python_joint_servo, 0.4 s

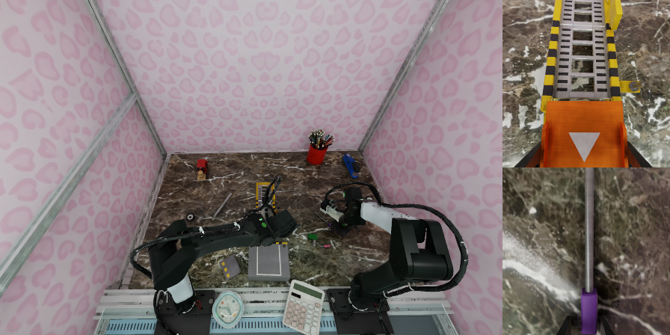R joints -4 88 43 -37 -7 -43, 262 -296 14, 14 12 -98, 65 -76 0, 25. L joints -63 96 65 -38 -28 -58, 237 7 103, 56 -7 -83, -2 -100 7, 65. Camera -122 59 876, 65 1 -76, -1 -100 -2
right.servo_j([-0.067, 1.541, 0.751, -0.638, -0.126, -0.758])
right.gripper.move(0.025)
left.servo_j([-1.105, 1.672, 1.137, -0.665, -0.491, -1.006])
left.gripper.move(0.065)

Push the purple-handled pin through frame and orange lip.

right.servo_j([-0.071, 1.536, 0.746, -0.640, -0.126, -0.762])
right.gripper.move(0.026)
left.servo_j([-1.105, 1.673, 1.138, -0.665, -0.491, -1.007])
left.gripper.move(0.052)
